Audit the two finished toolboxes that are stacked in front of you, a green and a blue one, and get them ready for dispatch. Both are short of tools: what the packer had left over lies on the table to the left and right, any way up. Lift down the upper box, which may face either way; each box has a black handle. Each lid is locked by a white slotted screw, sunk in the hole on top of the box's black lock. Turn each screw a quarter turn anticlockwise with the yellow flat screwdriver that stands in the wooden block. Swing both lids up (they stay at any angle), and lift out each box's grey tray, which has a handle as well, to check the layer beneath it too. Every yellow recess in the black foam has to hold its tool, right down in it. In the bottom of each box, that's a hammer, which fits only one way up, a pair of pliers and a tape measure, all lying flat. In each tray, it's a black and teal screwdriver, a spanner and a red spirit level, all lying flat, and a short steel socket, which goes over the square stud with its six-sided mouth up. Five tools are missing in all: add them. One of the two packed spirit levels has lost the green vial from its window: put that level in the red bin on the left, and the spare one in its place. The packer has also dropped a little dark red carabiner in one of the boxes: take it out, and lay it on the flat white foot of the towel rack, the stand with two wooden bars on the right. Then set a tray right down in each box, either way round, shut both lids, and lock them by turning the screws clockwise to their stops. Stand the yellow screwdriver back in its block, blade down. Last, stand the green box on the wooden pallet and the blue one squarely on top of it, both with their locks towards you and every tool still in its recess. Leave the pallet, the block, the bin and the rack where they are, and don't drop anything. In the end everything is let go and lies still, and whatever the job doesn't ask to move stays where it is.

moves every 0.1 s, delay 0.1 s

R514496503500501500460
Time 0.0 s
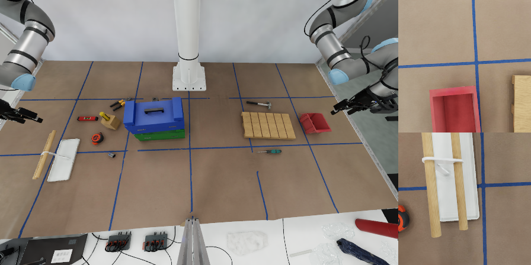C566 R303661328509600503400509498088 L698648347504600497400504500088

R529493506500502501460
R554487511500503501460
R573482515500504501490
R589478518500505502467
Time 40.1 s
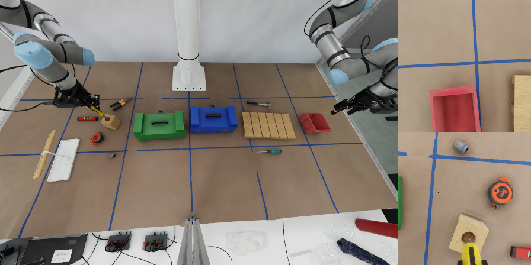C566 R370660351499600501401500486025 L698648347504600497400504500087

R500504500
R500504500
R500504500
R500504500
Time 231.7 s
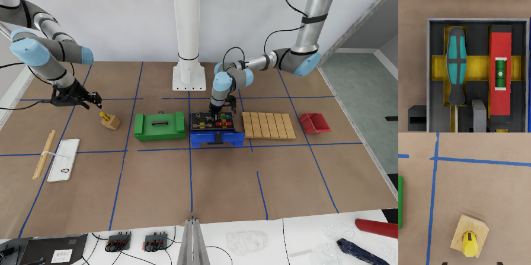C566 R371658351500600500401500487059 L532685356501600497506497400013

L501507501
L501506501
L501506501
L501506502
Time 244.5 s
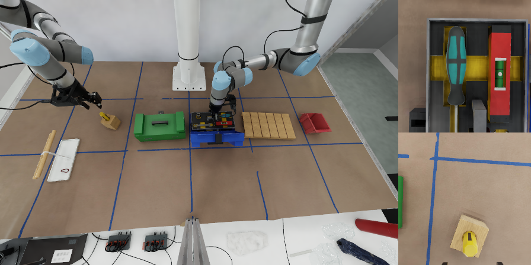C566 R371658351500600500401500487059 L532685357503600496507496400013

L500502499
L500503499
L500503500
L500504500
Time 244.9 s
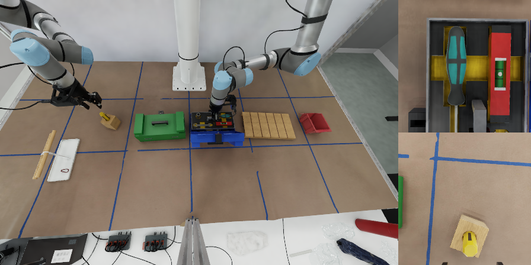C566 R371658351500600500401500487059 L532685357502600495506495400013

L501504500
L501504500
L501505500
L501505500
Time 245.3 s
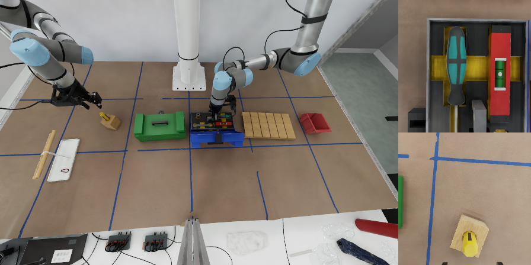C566 R371658351500600500401500487059 L532686357501600495506495400013

L500500500
L500500500
L500499500
hold
L500497500
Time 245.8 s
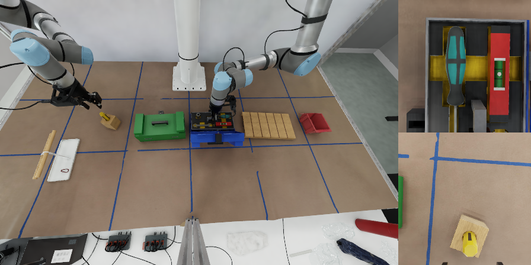C566 R371658351500600500401500487059 L532686357501600495506495400013

L500496500
L501494499
L501493499501500501490
L501494498
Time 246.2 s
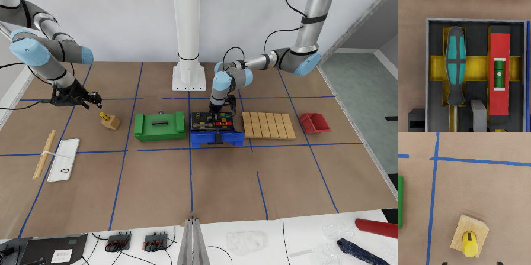C566 R371658351500600500401500487059 L532686357502600496506495400013

L501495498
L501497498
L501498498
L501499499
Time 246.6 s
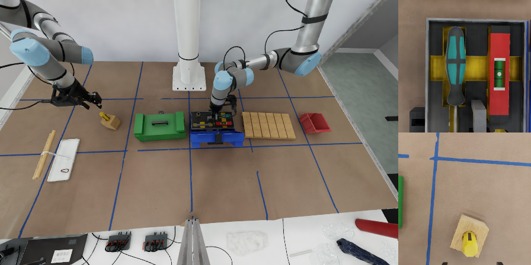C566 R371658351500600500401500487059 L532684357501600496506496400013

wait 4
L500501500498499499490
L500502500497499498490
L500503500497499498490
L499504501
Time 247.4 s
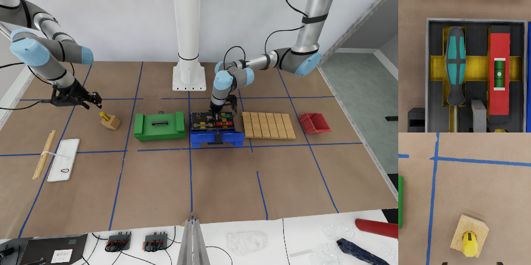C566 R371658351500600500401500487059 L533684356502600495507495400013

L499504501
L499504501
L499504501
L499505501
